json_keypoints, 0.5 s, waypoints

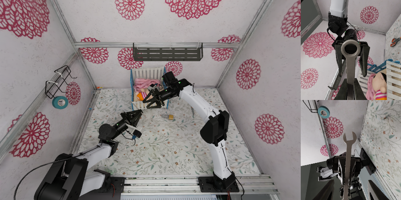R 354 78 273, -31 90 -30, 6 -30 -95, 55. L 299 112 270, 56 -79 22, -4 -30 -95, 11. Camera -57 52 804, 64 1 -77, 0 -100 -1
{"right": {"points": [391.3, -30.1, 310.0, 351.8, 89.3, 309.3, 356.4, 66.6, 237.7]}, "left": {"points": [231.1, 207.5, 242.7, 298.2, 107.6, 255.0, 299.5, 116.7, 284.2]}}

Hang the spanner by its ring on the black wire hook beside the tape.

{"right": {"points": [397.6, -64.3, 296.3, 358.2, 53.5, 276.4, 375.9, 23.8, 209.2]}, "left": {"points": [219.1, 237.1, 237.4, 316.2, 168.2, 255.8, 318.3, 178.6, 272.8]}}
